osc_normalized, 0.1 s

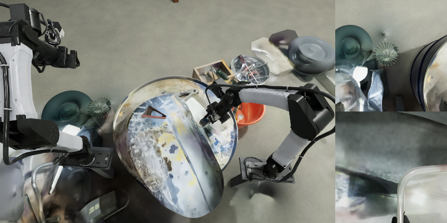R 213 -148 449, -13 30 -95, 74 66 11, 3. L 272 451 733, 48 2 -88, 2 -100 -2, 92. Camera -195 42 1253, 49 2 -87, 7 -100 2

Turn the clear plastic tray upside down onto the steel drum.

[0.029, 0.010, 0.071, 0.023, -0.038, -0.004, 1.00, 0.000, 0.000, 0.000, 0.000, 0.000, 0.000, -1.00]
